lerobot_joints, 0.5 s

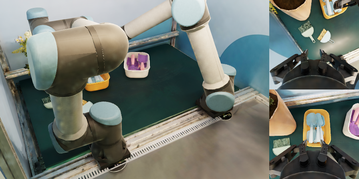R joints -137 -63 98 -139 -109 51, 452 192 142, 40 -7 -91, -18 -98 0, 52. L joints -183 -112 125 -103 -90 27, 331 422 240, 0 0 -100, -50 -87 0, 46. Camera -633 538 830, 70 -40 -59, -49 -87 0
{"right_j1.pos": -136.8, "right_j2.pos": -63.2, "right_j3.pos": 97.7, "right_j4.pos": -139.2, "right_j5.pos": -109.0, "right_j6.pos": 50.8, "right_grip.pos": 61, "left_j1.pos": -183.2, "left_j2.pos": -111.9, "left_j3.pos": 125.2, "left_j4.pos": -103.5, "left_j5.pos": -90.1, "left_j6.pos": 26.7, "left_grip.pos": 54}

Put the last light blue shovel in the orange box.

{"right_j1.pos": -144.5, "right_j2.pos": -68.9, "right_j3.pos": 90.1, "right_j4.pos": -111.2, "right_j5.pos": -90.1, "right_j6.pos": 45.9, "right_grip.pos": 100, "left_j1.pos": -183.2, "left_j2.pos": -111.9, "left_j3.pos": 125.2, "left_j4.pos": -103.5, "left_j5.pos": -90.1, "left_j6.pos": 26.7, "left_grip.pos": 54}
